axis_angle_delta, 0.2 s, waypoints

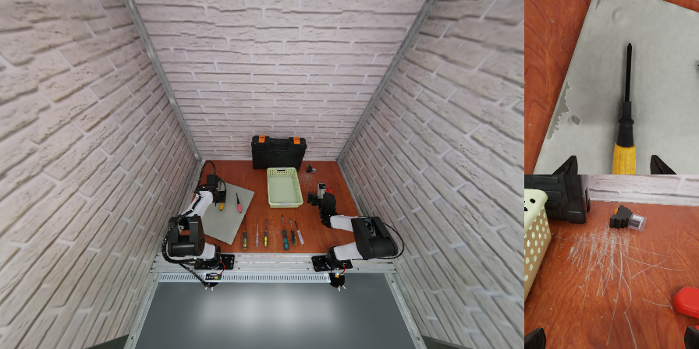R 376 -287 84, 92 -3 -40, 0 -100 7, 91. L 333 326 83, 40 4 -92, 2 -100 -4, 52. Camera -122 65 892, 62 0 -78, 0 -100 1

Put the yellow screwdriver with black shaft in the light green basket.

left position: -2.2 -1.1 0.3; rotation: -0.12 0.97 -0.23 12.1; gripper: 5.2
